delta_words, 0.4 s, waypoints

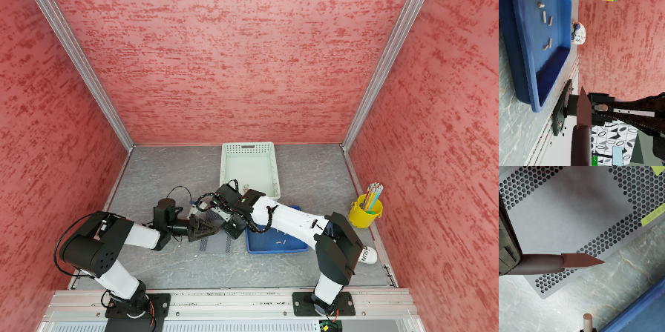R -56 774 353, -23 96 16, 60 1 80, 3. L -126 786 350, 99 14 -5, 14 -99 2, 10. Camera 888, 0 77 64, 100 0 0

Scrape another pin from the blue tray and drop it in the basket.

R left 8 up 4 away 4 tipaway 2 ccw 2 tipleft 2 close 3 L right 0 close 10
